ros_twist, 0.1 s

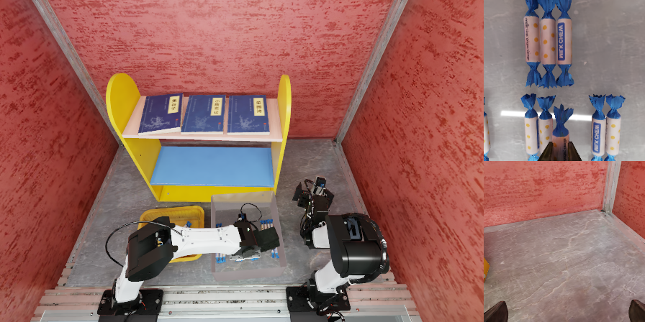R 372 -344 115, 95 -21 -23, -23 -97 -5, 93. L 160 -66 39, 29 3 -96, 7 -100 -1, 11. Camera -118 -62 887, 63 0 -77, -1 -100 -1

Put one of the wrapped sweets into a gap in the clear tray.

right_twist: {linear: {x: 0.000, y: 0.000, z: 0.000}, angular: {x: 0.00, y: 0.00, z: 0.00}}
right_gripper: {position: 0.093}
left_twist: {linear: {x: -0.005, y: 0.002, z: -0.025}, angular: {x: -0.06, y: -0.04, z: -0.01}}
left_gripper: {position: 0.007}
